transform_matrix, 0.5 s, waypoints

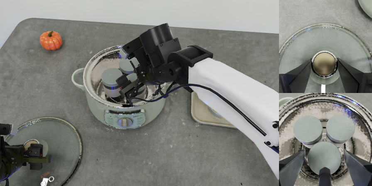R 467 58 135, 43 48 -76, 74 -68 -1, 71. L 276 307 56, 64 2 -77, 3 -100 0, 45. Camera 73 6 605, 60 6 -80, 9 -100 0
right matrix: 0.520 0.737 0.432 0.467 0.560 -0.676 0.479 0.058 0.645 -0.008 -0.764 0.135; gripper: 0.071
left matrix: 0.765 0.027 0.643 0.276 0.023 -1.000 0.015 0.307 0.643 0.003 -0.765 0.056; gripper: 0.045

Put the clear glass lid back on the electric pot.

right matrix: 0.501 0.617 0.607 0.427 0.430 -0.786 0.444 0.054 0.751 0.039 -0.659 0.175; gripper: 0.035
left matrix: 0.764 0.024 0.644 0.275 0.022 -1.000 0.011 0.307 0.644 0.006 -0.765 0.056; gripper: 0.000
